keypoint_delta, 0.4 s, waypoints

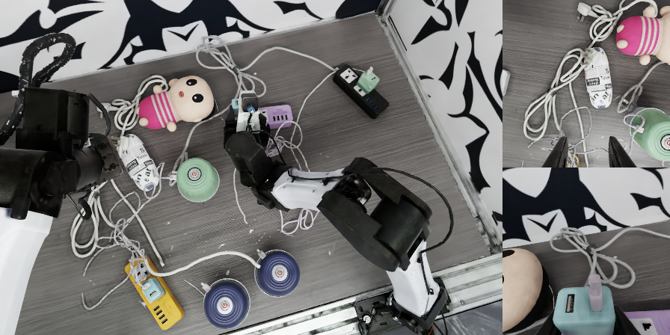R -18 700 371, -15 27 95, 99 11 13, 42. L -264 547 186, -18 91 37, 91 1 42, 36. Camera 772, 1 95 31, 100 -1 0

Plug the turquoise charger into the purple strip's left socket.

R500502501539506504455496494 L500500499496500499504500503
